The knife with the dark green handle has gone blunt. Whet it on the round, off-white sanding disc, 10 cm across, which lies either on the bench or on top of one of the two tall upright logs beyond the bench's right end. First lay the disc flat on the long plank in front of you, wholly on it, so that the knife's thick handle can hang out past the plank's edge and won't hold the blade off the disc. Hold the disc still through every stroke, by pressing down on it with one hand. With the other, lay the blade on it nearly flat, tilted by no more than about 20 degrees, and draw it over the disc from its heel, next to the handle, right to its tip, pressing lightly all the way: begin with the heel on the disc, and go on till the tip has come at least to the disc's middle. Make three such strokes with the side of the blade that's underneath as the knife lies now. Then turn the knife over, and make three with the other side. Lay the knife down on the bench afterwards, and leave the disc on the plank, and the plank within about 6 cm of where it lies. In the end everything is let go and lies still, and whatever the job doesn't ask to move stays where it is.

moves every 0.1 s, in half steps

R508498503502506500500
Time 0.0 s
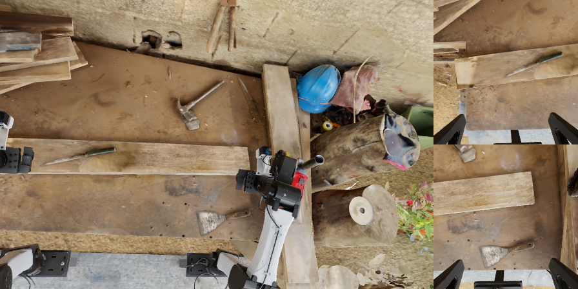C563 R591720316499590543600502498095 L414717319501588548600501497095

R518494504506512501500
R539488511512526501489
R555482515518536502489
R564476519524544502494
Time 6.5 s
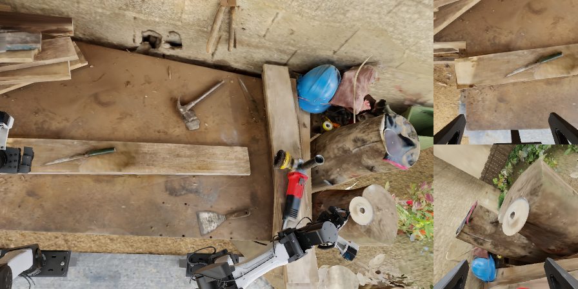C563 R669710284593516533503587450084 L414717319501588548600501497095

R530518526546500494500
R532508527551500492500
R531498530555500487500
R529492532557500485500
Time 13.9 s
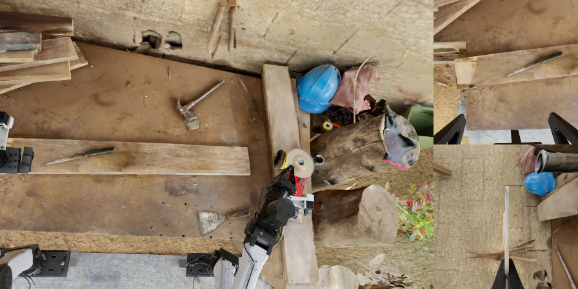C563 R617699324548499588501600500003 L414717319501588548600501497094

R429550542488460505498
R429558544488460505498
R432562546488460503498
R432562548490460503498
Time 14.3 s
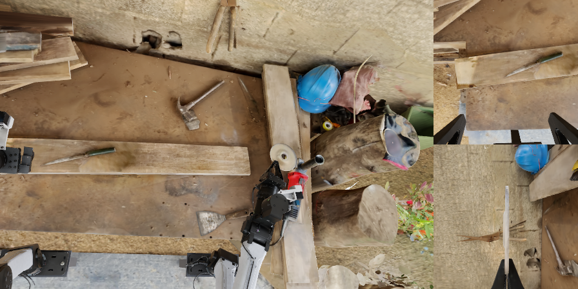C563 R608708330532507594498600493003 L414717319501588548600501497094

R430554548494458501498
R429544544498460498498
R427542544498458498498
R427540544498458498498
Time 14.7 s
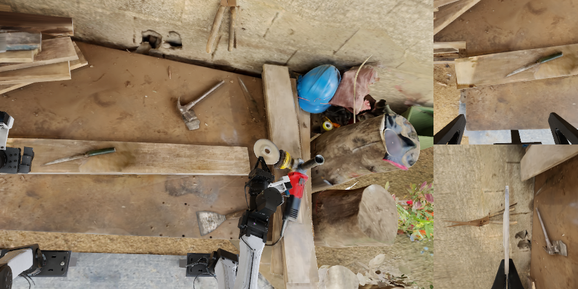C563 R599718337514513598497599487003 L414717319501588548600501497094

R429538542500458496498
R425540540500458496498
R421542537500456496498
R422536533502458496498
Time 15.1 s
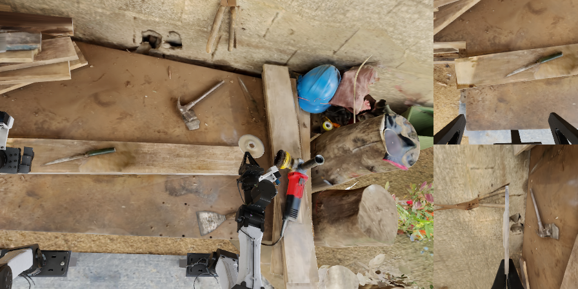C563 R590725342498517598498598483003 L414717319501588548600501497094

R420534527501458494498
R416534523501456494498
R417530521503458494498
R417534521501458494498
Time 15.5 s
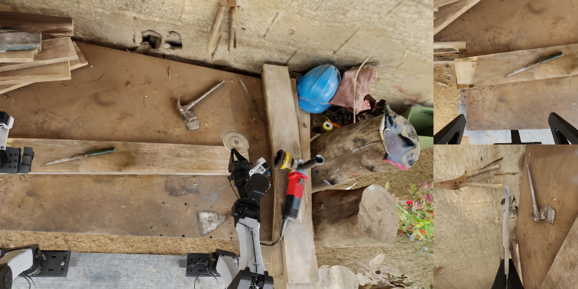C563 R580733346480521596501598479003 L414717319501588548600501497094

R415538519501456494498
R419534517501458494498
R417532517501458494498
R415528517503456494498
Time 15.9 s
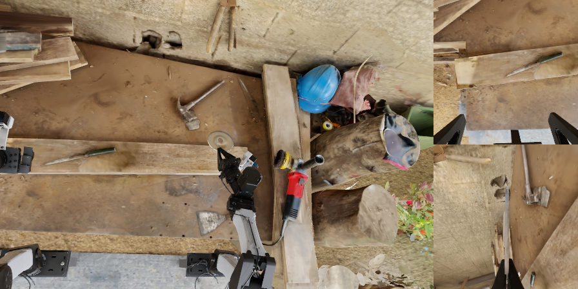C563 R567743350461527588507596474003 L414717319501588548600501497094

R419522519505458494498
R417516517507456493498
R415512515510454495498
R421508511510458495498
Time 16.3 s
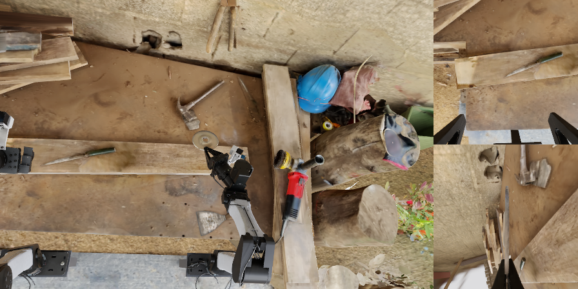C563 R556750352446530578513595472003 L414717319501588548600501497094

R418512503508456495498
R413516495508454495498
R419512493508458495498
R417520489506456496498
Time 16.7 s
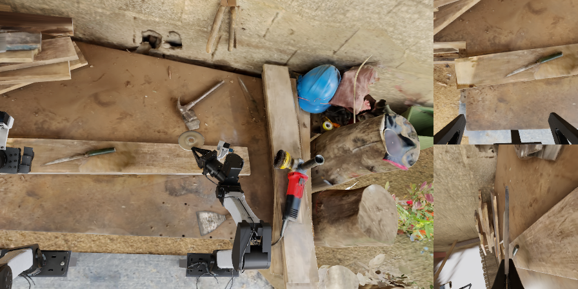C563 R544755352433532567520595474003 L414717319501588548600501497094

R415522487506454496498
R423522488506458496498
R420528481502454498498
R416530475502452498498
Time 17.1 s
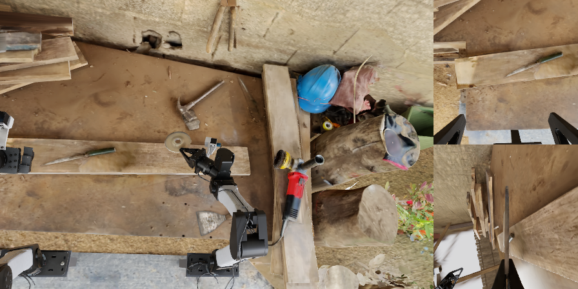C563 R533759351422533553526594479003 L414717319501588548600501497094

R424524476502456500498
R421526469502454500498
R419526463500452502498
R427522468500458502498
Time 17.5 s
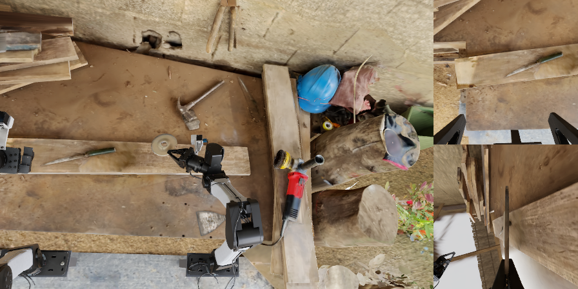C563 R522763348414534537530594485003 L414717319501588548600501497094

R425524464500456502498
R431526464500458502498
R435526465500458502498
R449532468498466502498
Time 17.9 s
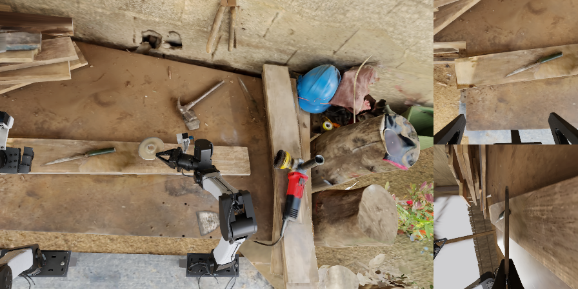C563 R512767345409534523532594491003 L414717319501588548600501497094

R465534471498474504498
R476534476498480504498
R478530480498482504498
R481522484500484504498
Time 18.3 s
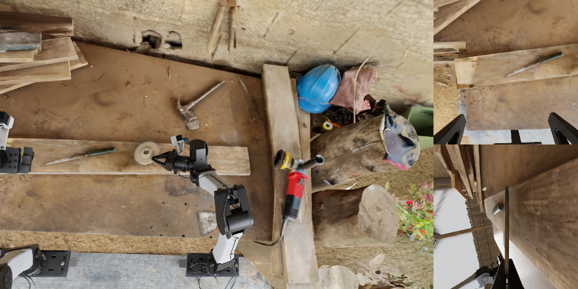C563 R509772343408535517534594490003 L414717319501588548600501497094

R483514485502486506498
R485512489504488506498
R487512491504488506498
R489516489502488506498
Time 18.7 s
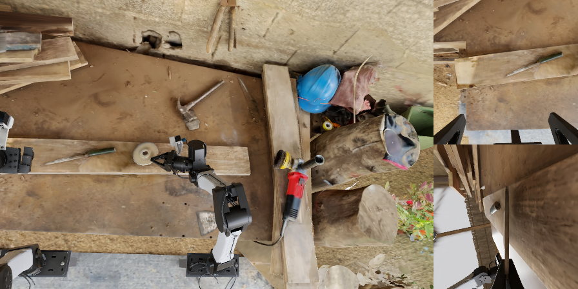C563 R509774343408535516534594491003 L414717319501588548600501497094

R489512487502488506498
R489506487502490506498
R489502487502490506498
R491502487501490506498
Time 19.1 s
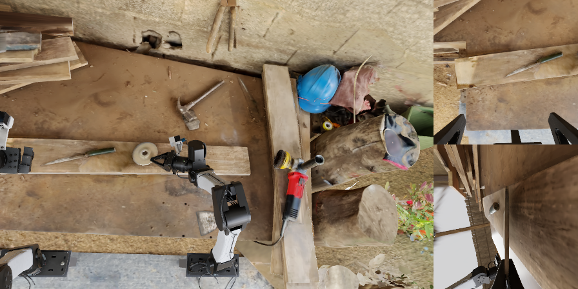C563 R508775343407534516533594493003 L414717319501588548600501497094

R491504485498490504498
R491506485498490504498
R491506487498492504498
R493504491500494502498
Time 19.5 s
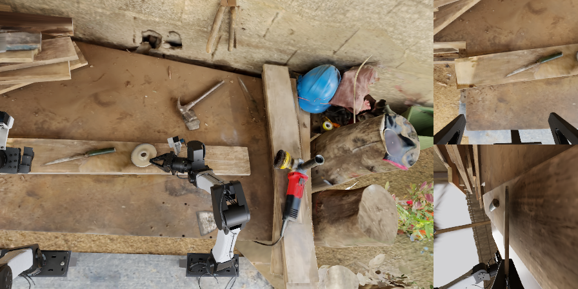C563 R507776342406533512532594493003 L414717319501588548600501497094

R498500496
hold
hold
hold
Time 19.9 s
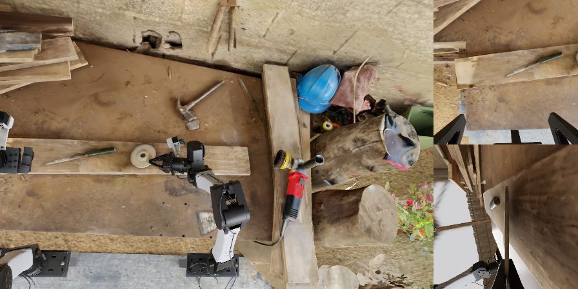C563 R507776341406532511532595494003 L414717319501588548600501497094

hold
R502504498
R502508496
R501512492
R503518490
R503524490
R501524492
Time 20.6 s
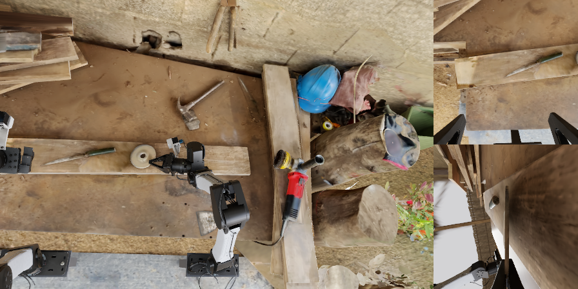C563 R507777341406532511531595495003 L414717319501588548600501497094

R501524492
R501522492
R501524492
R501528492
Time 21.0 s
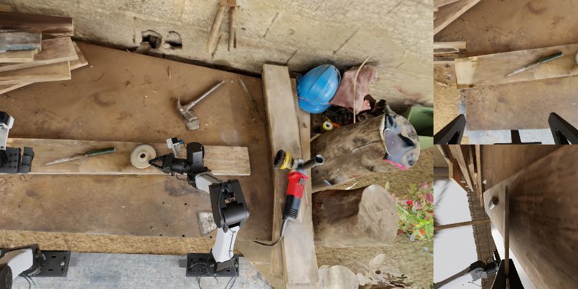C563 R507778341406531512531595497003 L414717319501588548600501497094

R503530492494502497498
R503530490492502497498
R505530490492502497498
R505530490492502495498
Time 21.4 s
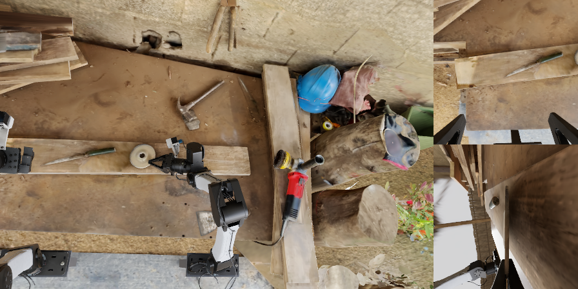C563 R507778341405529511530596499003 L414717319501588548600501497094

R505528490490502495498
R505528490490504495498
R505528490490504495498
R505528490490504495498
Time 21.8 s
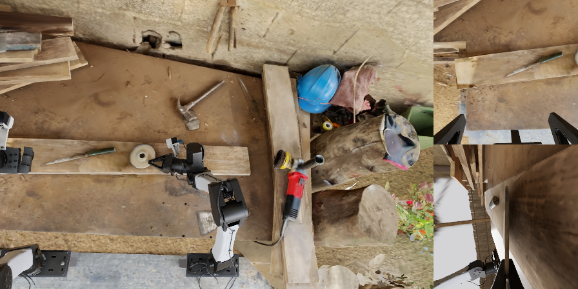C563 R507778341405529512529596500003 L414717319501588548600501497094

R505526490488504495498
R500500500500500500498
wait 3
R500498498
R500494496
R501494494
R501496492
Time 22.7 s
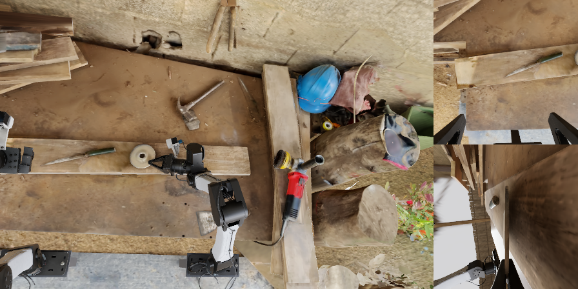C563 R507778341405529512529596500003 L414717319501588548600501497094

R501498490
R501500490
R501500490
R501500492
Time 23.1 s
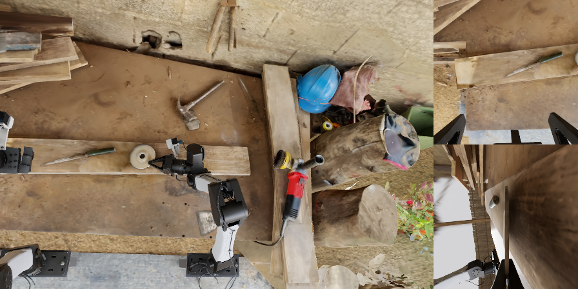C563 R507778341405528512529596501003 L414717319501588548600501497094

R499500492
R499500492
R499500492
R499500492
R499500494
R499500494
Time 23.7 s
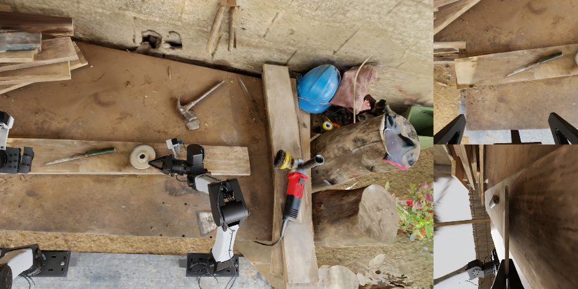C563 R507778340405528512529596501003 L414717319501588548600501497094

R499500494
R500498496
hold
hold
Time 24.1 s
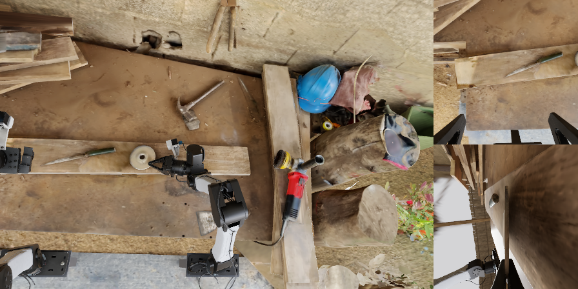C563 R507778340405529512529596500003 L414717319501588548600501497094

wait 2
R500496502 L500502502500498498500
R498492504 L502504504500498496500
R499488506502500500514 L503510508497496490460
R497484510502500500512 L505514514495492486460
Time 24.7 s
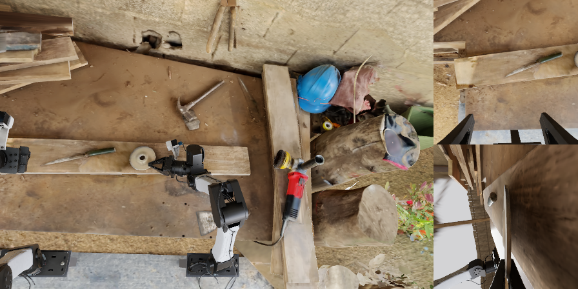C563 R507779339405530511530595498005 L414717319501588548600500497075

R497480512504500502524 L507520517495490482460
R498474518510500503515 L508522519494488480460
R498474518512500505524 L508518519496488478460
R498474518512500505517 L506518520496486478474
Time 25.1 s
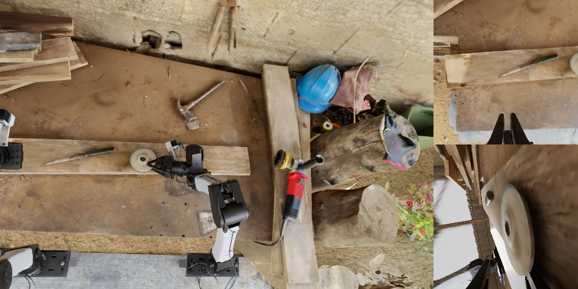C563 R507780338406532510531595495037 L415720321506589545600493501009

R509472517512500505509 L506518522496486478491
R521480516512502503500 L508520521496486478500
R545478512512502503500 L508520521496488478500
R567474508512500503500 L508520521496488478500
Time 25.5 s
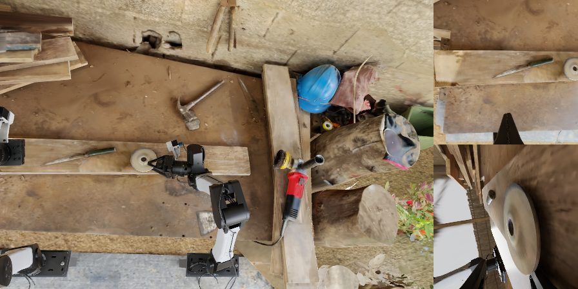C563 R509779338406531510531595495045 L416723324511589543598484508000

R575450506512500503500 L506518520496488478500
R570426502516498505500 L508518519494488478500
R544424498519492506500 L505514516496490482500
R512418499531484505506 L505514516496490482500
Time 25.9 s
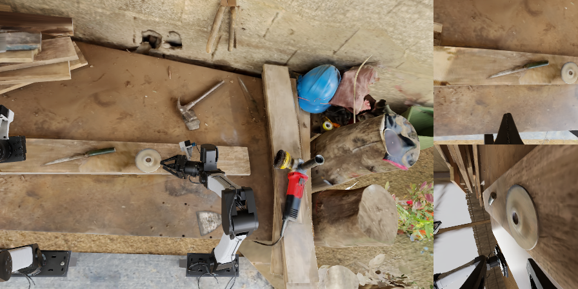C563 R520774338407534512533594492047 L416725326516589542596477512000

R488422503538478501506 L505514518496488482500
R463424511550472498500 L508518519494488480500
R445424517560466497500 L508522521494488478500
R435432519566466496500 L508522519494488478500
